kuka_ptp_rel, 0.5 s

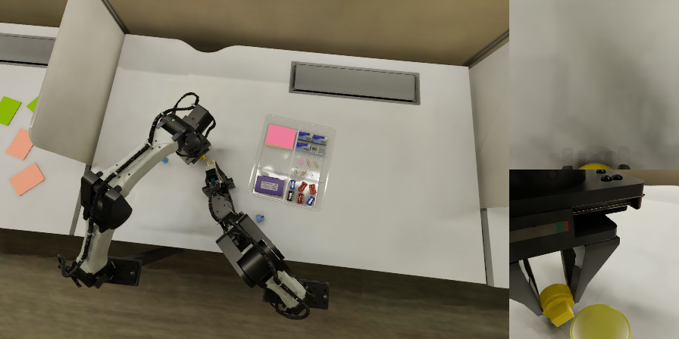R joints 48 130 44 74 22 3, 376 12 40, 89 42 -18, 43 -90 2, 22. L joints -29 142 124 -71 2 -79, 417 70 22, -1 -3 -100, 76 -65 1, 25. Camera 199 -153 883, 21 2 -98, 11 -99 0

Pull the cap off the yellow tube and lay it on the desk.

R: PTP_REL {A1 0.00, A2 -0.22, A3 0.01, A4 -0.24, A5 -0.02, A6 0.00}
R: GRIP(16.3)
L: PTP_REL {A1 -0.21, A2 -0.14, A3 0.10, A4 0.26, A5 0.02, A6 -0.46}
L: GRIP(19.6)
